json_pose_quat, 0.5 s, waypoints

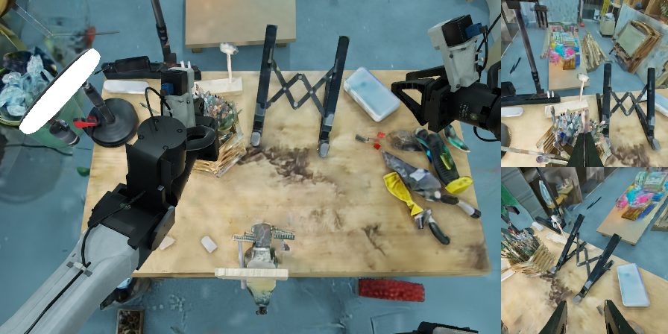R 404 -250 255, 67 55 -50, 53 -82 -19, 36. L 409 76 226, 89 -28 -35, -26 -96 12, 3. Camera 65 22 816, 37 -3 -93, -8 -100 0
{"right": {"position": [0.404, -0.250, 0.255], "rotation": [0.220, -0.844, -0.199, -0.447], "gripper": 0.036}, "left": {"position": [0.409, 0.076, 0.226], "rotation": [0.123, 0.819, -0.074, 0.556], "gripper": 0.003}}

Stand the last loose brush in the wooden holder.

{"right": {"position": [0.404, -0.250, 0.254], "rotation": [0.218, -0.844, -0.198, -0.449], "gripper": 0.035}, "left": {"rotation": [0.123, 0.818, -0.074, 0.557], "gripper": 0.014}}
